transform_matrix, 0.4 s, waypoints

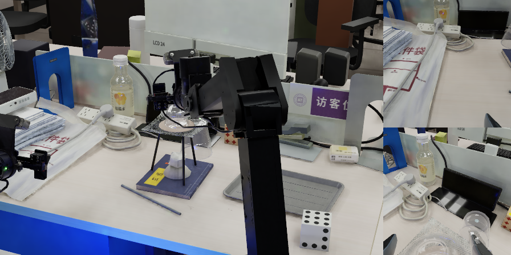R 474 59 218, 77 58 -26, 60 -80 0, 62. L 239 310 121, 98 6 -21, 6 -100 0, 88. Camera -749 -468 699, 85 34 -39, 37 -93 0
right matrix: 0.204 0.603 0.771 0.474 0.155 -0.798 0.583 0.059 0.967 0.000 -0.256 0.218; gripper: 0.062
left matrix: 0.214 0.057 0.975 0.239 0.013 -0.998 0.056 0.310 0.977 0.000 -0.214 0.121; gripper: 0.088

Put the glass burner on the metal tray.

right matrix: 0.204 0.603 0.771 0.474 0.155 -0.798 0.583 0.059 0.967 0.000 -0.256 0.220; gripper: 0.045
